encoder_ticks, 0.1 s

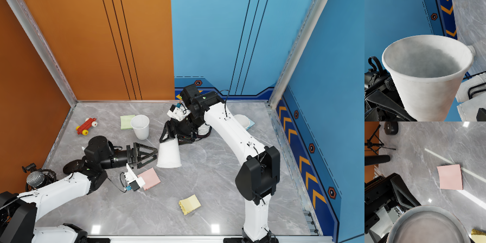R joints 29 110 112 -75 -39 18, 309 -9 236, -12 65 -75, 25 -71 -66, 66. L joints -23 75 32 35 55 116, 260 44 228, 21 -97 -8, 31 15 -94, 93. Camera -129 -60 878, 64 0 -77, 0 -100 0
2379,3299,3326,1193,1606,2254,66,1785,2900,2410,2451,2669,3363,93

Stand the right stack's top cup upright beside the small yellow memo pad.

2380,3299,3326,1193,1606,2254,55,1740,2939,2430,2478,2621,3353,93
